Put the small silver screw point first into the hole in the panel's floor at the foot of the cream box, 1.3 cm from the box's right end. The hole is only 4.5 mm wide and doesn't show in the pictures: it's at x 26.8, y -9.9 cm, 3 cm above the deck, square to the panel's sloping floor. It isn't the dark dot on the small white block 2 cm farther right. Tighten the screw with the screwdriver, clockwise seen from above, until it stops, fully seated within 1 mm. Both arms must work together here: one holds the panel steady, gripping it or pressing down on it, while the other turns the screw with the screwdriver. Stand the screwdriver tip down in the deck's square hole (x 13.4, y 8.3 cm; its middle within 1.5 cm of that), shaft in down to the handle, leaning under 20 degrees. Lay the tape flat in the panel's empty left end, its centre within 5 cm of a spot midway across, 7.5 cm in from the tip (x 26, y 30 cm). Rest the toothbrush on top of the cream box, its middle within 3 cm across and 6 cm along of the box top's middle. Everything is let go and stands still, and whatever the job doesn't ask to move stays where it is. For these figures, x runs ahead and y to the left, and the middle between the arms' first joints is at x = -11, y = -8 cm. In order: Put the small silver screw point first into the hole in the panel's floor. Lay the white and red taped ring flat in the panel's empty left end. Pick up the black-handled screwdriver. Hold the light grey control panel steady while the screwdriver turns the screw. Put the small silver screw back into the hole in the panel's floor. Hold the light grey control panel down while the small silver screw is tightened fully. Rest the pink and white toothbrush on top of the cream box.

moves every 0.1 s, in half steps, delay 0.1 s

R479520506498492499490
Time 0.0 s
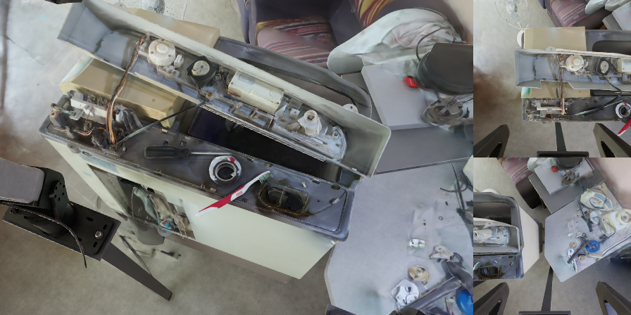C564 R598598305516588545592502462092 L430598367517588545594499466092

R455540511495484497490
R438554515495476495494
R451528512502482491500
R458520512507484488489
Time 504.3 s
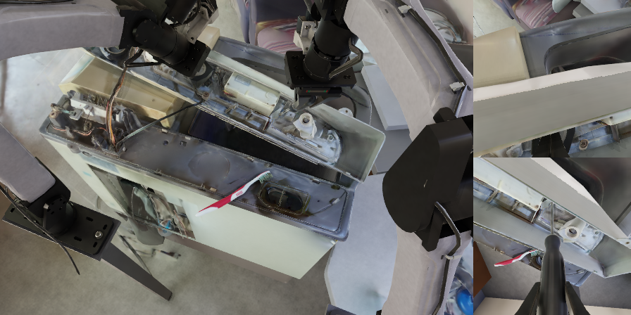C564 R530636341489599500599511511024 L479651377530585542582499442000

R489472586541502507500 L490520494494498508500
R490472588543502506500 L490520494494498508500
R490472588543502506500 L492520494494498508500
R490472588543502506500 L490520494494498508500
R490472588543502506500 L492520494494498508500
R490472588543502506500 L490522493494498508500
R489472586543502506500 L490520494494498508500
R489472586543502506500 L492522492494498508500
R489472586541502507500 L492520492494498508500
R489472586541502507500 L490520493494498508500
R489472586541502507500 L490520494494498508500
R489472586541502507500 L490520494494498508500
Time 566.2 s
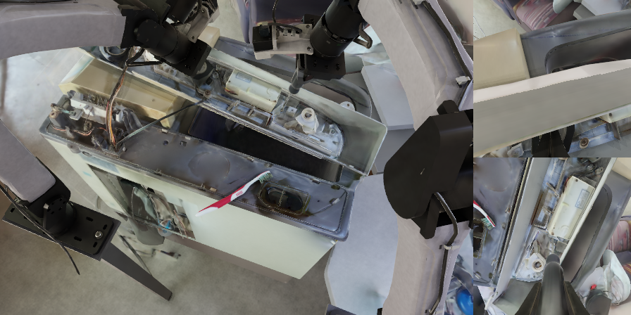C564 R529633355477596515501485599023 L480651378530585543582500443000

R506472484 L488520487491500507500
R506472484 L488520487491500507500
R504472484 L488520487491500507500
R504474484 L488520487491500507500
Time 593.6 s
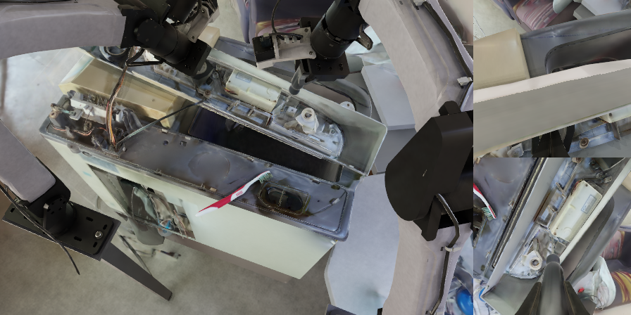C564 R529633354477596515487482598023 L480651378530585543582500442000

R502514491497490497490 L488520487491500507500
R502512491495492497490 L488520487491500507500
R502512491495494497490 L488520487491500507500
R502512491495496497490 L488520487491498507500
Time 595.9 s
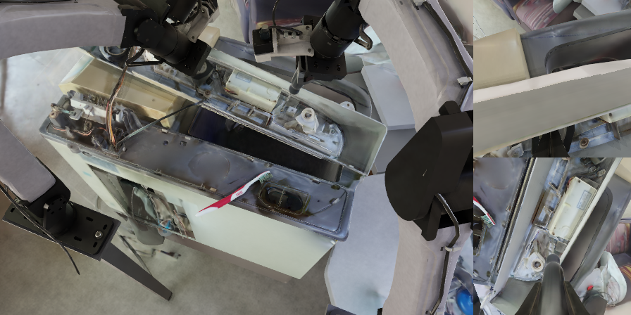C564 R529633355477596516498484599023 L480651378530585543582500442000

R502514491491506498490 L488520487491500507500
R502516491491506498490 L488520487491500507500
R502514491491506498490 L488520487491500507500
R502514491491506498490 L488520487491500507500
R502514491491504498490 L488520487491500507500
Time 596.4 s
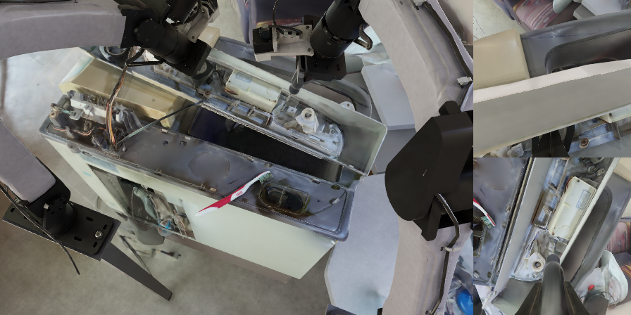C564 R529633355477596516499484599023 L480651378530585543582500442000

R502514491491504498490 L488520487491498507500
R502514491491504498490 L488520487491498507500
R502514491491504498490 L488520487491500507500
R502514491491504498490 L488520487491500507500
R500514492491510498490 L488520487491500507500
R500514492490516501490 L488520487491500507500
R500514492490516501490 L488520487491500507500
R502514491489512499490 L488520487492500508500
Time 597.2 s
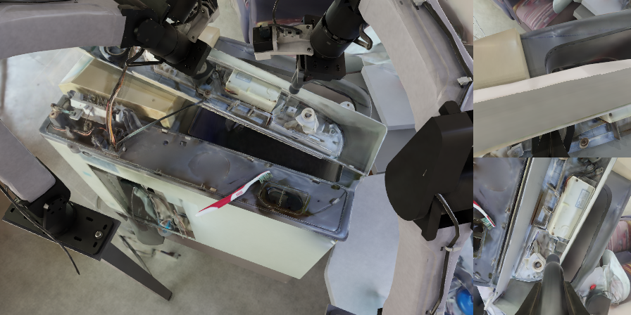C564 R529633355477596516502484599023 L480651378530585543582500442000

R502510491491508498490 L488520487491498507500
R502506491494506500490 L488520487491500507500
R502502491496506499490 L488520487491500507500
R502498491496506499490 L488520487491500507500
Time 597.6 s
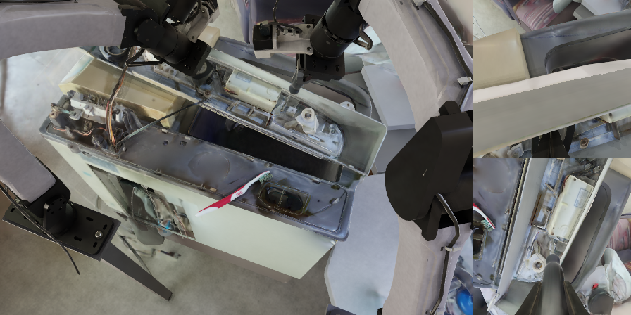C564 R529633355477596516504485599023 L480651378530585543582500442000

R501496489 L488520487491500507500
R501492489498504501490 L488520487491500507500
R501488487 L488520487491498507500
R503486487 L488520487491498507500
R502482485 L488520487491500507500
R501478483500504500490 L488520487491500507500
R503474481 L488520487491500507500
R504470476 L488520487491500507500
R504470476 L488520487491498507500
R504470476 L488520487491500507500
R504470476 L488520487491500507500
R504470476 L488520487491500507500
R504472478 L488520487491500507500
R505472480 L488520487491500507500
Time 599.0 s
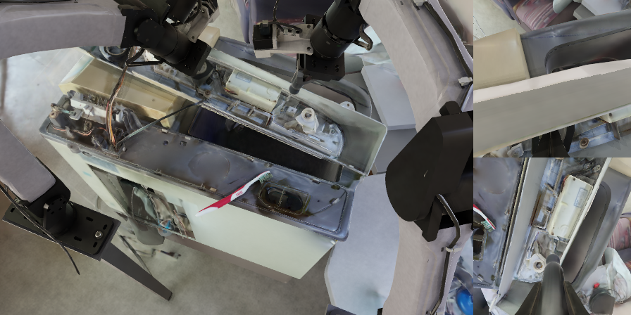C564 R529633355477596516505485599023 L480651378530585543582500442000

R505474480 L488520487491500507500
R505474480 L488520487491500507500
R505478482 L488520487491500507500
R500486508509500502490 L488520487491500507500
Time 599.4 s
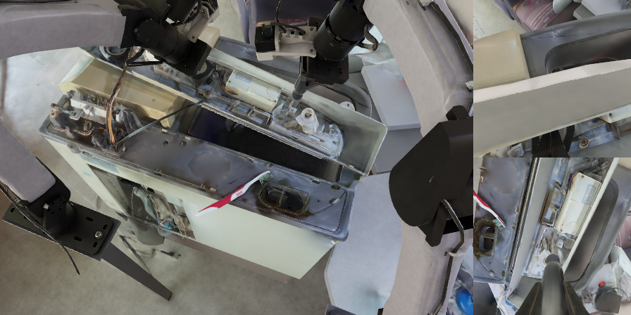C564 R530631350478597512507490599023 L480651378530585543582500442000

R496494528515498502490 L488520487491500507500
R495498533515498502490 L488520487491500507500
R493498533515498502490 L488520487491500507500
R494498531513498503490 L488520487491500507500
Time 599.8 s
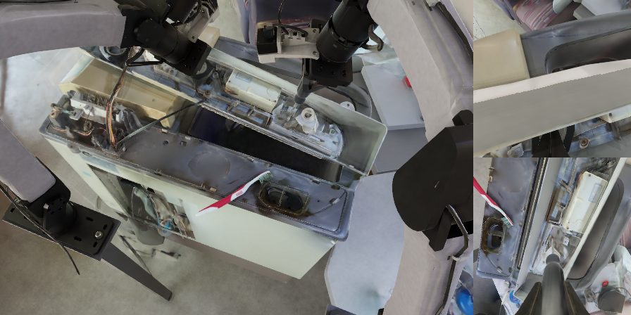C564 R530630348478597511507491599023 L480651378530585543582500442000

R495498526511498501490 L488520487491500507500
R497500519508498500490 L488520487491498507500
R497502511 L488520487491500507500
R500502508 L488520487491500507500
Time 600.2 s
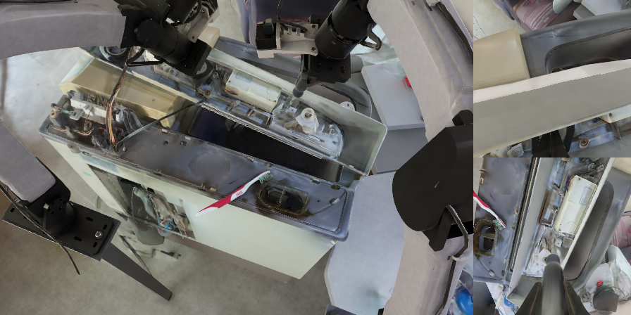C564 R530629351477596515507486599023 L480651378530585543582500442000

R501504504 L488520487491500507500
R502504499 L488520487491500507500
R502504499 L488520487491498507500
R502504499 L488520487491500507500
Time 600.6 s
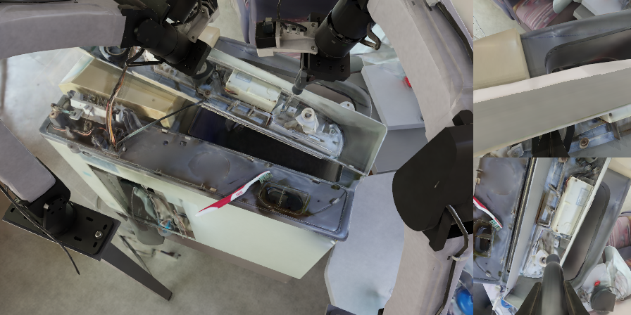C564 R529629352477596517507485599023 L480651378530585543582500442000

R502504499 L488520487491498507500
L488520487491500507500
L488520487491500507500
L488520487491500507500
L488520487491500507500
L488520487491500507500
R502486493502502501490 L490506488495498505500
R503472487505502503490 L493494491499500502500
R497454476509510502490 L490472486503500497500
R492434465513518503490 L486452481507500494500
R484422457515532502490 L470428475505500496500
R472418454518540503490 L458404475
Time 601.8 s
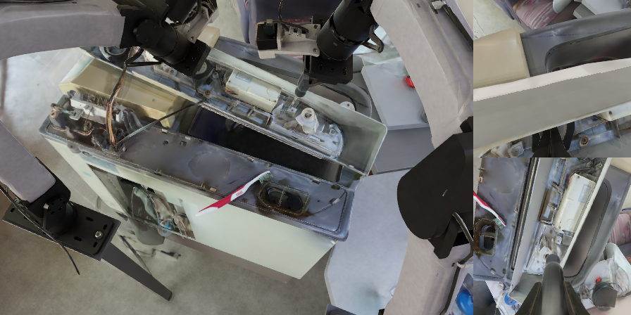C564 R530627349479596518510484598023 L479650377530586542582500443000

R474440466514536504490 L464404483505500496500
R479456471508540506490 L462396490505500496500
R483466476504544507490 L460390492503502497500
R483470476504542507490 L458392491503502497500
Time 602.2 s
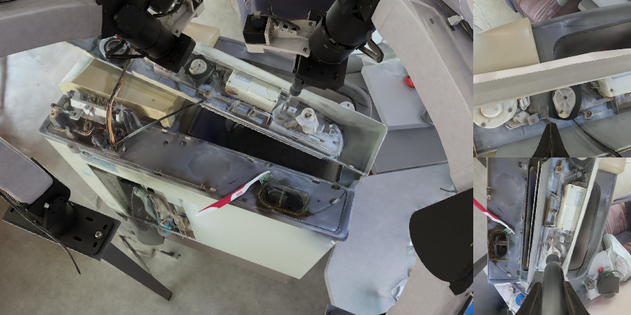C564 R526619342482595525524480595023 L471643374525588540583501444000

R479466471505542511490 L448392486505500495500
R481466468504542515490 L441400475504498493500
R483466469504542515490 L436406472506498492500
R482470472505540517490 L432410473508496492500
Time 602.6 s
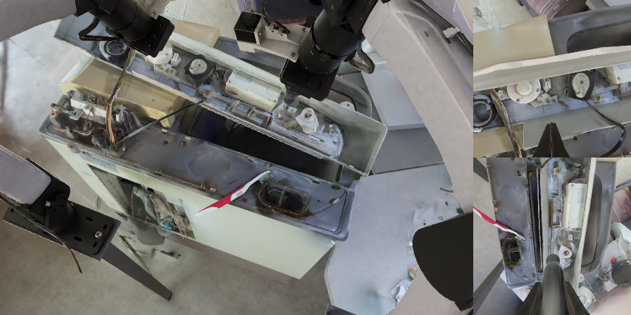C564 R523618338483595525538483591023 L463636374522590539585502447000

R480474474504540520490 L430414474512494490500
R478476473502538520490 L428416474513494488500
R475476476502538522490 L428418474513494488500
R473478477502538522490 L428422473514494490500
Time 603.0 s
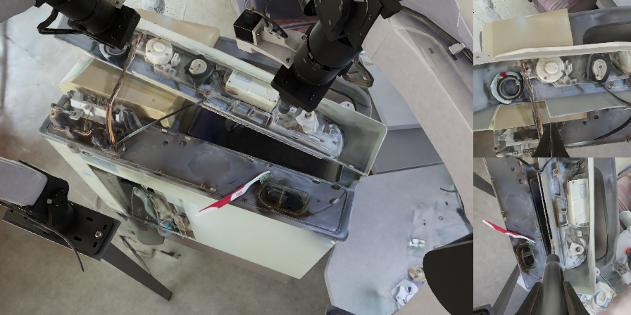C564 R520617332482595526556488582023 L448628371519590540589502455000

R471480477502538522490 L432426471514494490500
R465482481503538524490 L432424471516494489500
R462484484503540524490 L432422471518496489500
R458486485503538524490 L434420473518496491500
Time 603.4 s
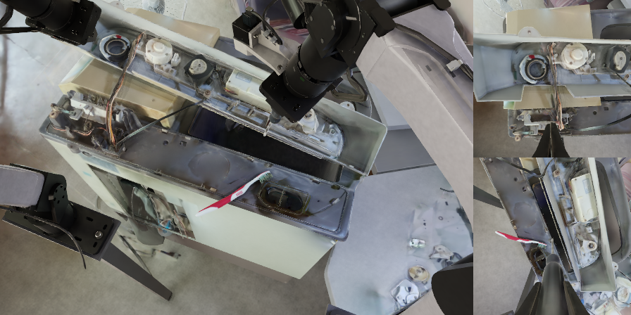C564 R516618328480595526569495572023 L434624369516590542593500464000

R442496492503544526490 L465432479517502493500
R427506498501548527490 L495442483517508493500
R441500504504540522490 L515452485515512494500
R438506515504540522490 L516452489517510493500
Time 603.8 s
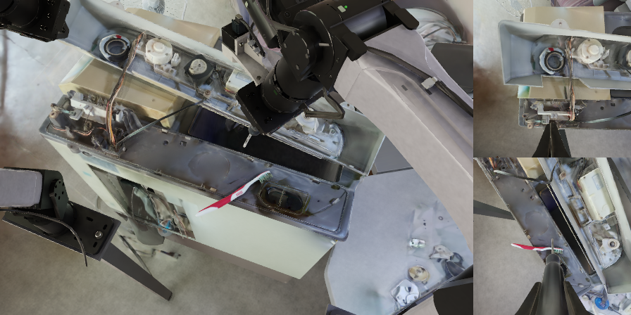C564 R509620325478594526579502562023 L425620367514589543595500469000

R436518524503542518490 L517452493517508493500
R430530524500540516490 L515450496519508493500
R420544527498538515490 L512456497517506495500
R421550530496540516490 L507472496512504497500
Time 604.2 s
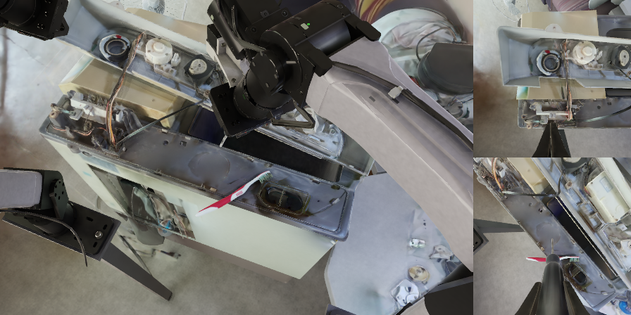C564 R498623324475592529588510547023 L426617366517587546594499466000

R432544532498536515490 L504490499
R441538535501530512490
R453530538505524511490 L501504502
R457526539507518509490 L499504502
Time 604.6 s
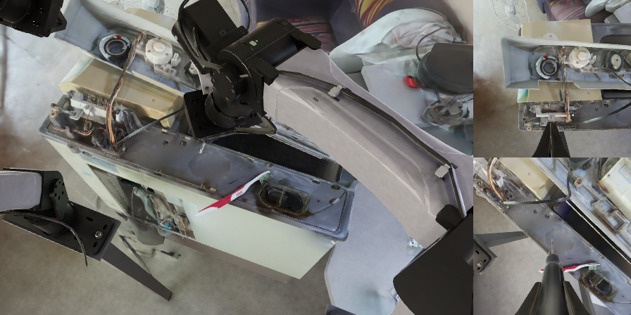C564 R490631326475593528593515535023 L427614365519585549593500464000

R464518533506514507490 L499504502
R467512530508510506490 L499502502
R471506529508508506490 L499502502
R471502531510506506490 L501502502
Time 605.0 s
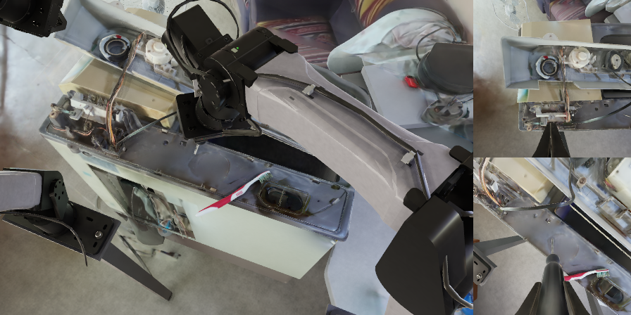C564 R486636329476593528594516530023 L427614365519585549593500464000

R473502530510506506490 L501502502
R471502531510506506490
R471498531510504506490
R471498529510504506490
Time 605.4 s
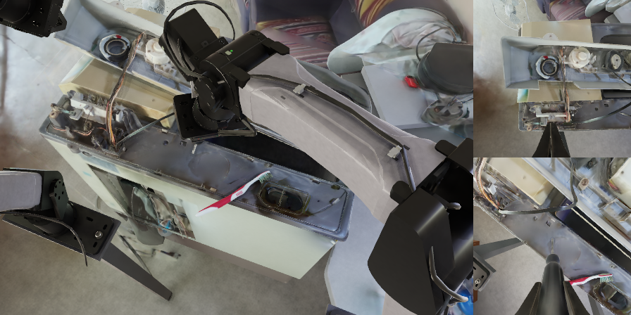C564 R485638330476593528594516529023 L427614365519585549593500464000

R474494526510504506490
R477488523510504506490
R479486522510504506490
R479486522510504506490
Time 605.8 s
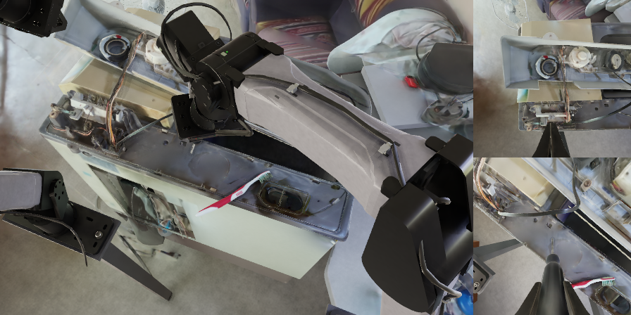C564 R484640331476593528594516530023 L427614365519585549593499464000

R481486522510504506490
R481486520510504506490
R484488517507504504490
R489492511505504503490
R496498507
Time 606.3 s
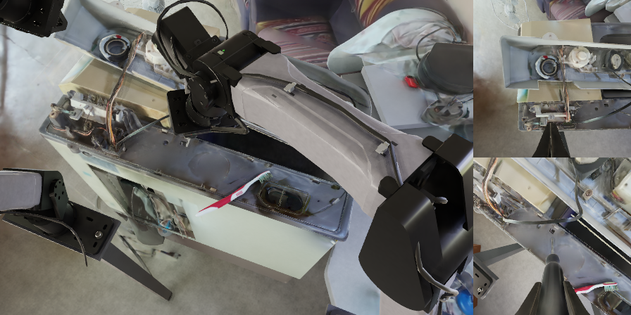C564 R482638333475592531594516529023 L427614365519585548593499464000

hold
hold
hold
hold
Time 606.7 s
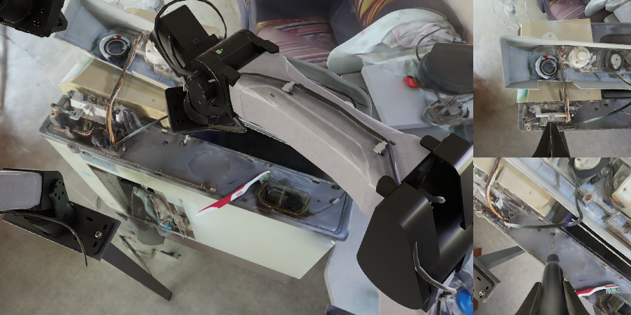C564 R482638334474591533595517528023 L427614365519585548593499464000

R498508501
R497512505
R495514505
R494516508498500499490
R494514510
R494510510498500499490
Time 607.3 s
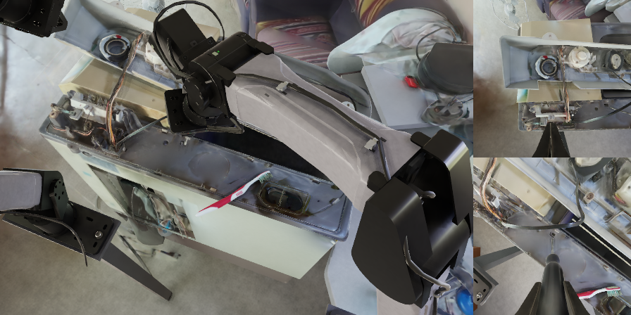C564 R481640334475592532595516528023 L427614365519585548593499464000

R496504507
R497498505
hold
R504500499
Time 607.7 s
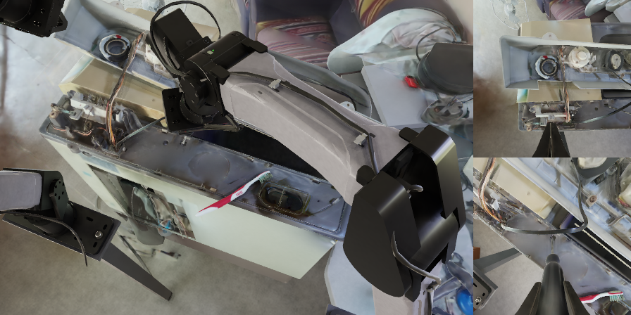C564 R480641336475592532595516528023 L427614365519585548593499464000

R504498499
R504500499
R504500499
R505502496
R503502497
